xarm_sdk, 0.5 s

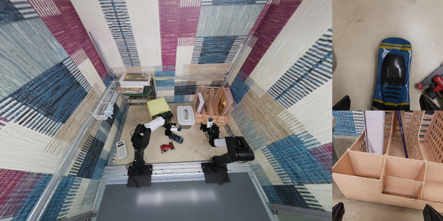R 370 -325 98, 95 -7 -32, -6 -100 4, 91. L 285 7 85, -17 -49 -86, -92 40 -4, 82. Camera -118 75 925, 63 0 -78, -3 -100 -2
right.set_servo_cartesian([369.5, -324.7, 98.1, 172.5, -71.4, 3.6])
right.set_gripper_position(850)
left.set_servo_cartesian([285.2, 7.0, 85.0, -177.2, -30.8, -114.8])
left.set_gripper_position(770)

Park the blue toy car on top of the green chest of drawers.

left.set_servo_cartesian([273.6, -2.7, 85.6, -180.6, -31.9, -117.3])
left.set_gripper_position(762)
